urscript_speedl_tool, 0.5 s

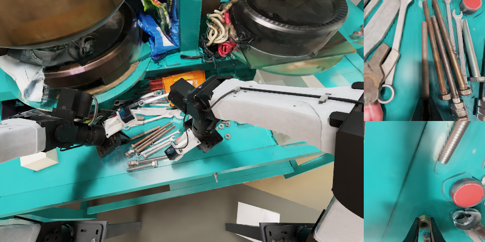R 55 529 204, 1 100 -2, -56 2 83, 16. L -180 530 218, 51 83 23, 45 -3 -89, 9. Camera 551, 0 88 47, 100 0 0

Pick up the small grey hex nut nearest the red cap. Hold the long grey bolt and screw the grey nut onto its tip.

speedl(in_tool([-0.050, -0.039, -0.158, -0.60, 0.78, -0.39]), a=5) # right
rq_move(255) # right
speedl(in_tool([0.133, 0.086, 0.003, -0.41, 0.72, 0.31]), a=5) # left
rq_move(255) # left
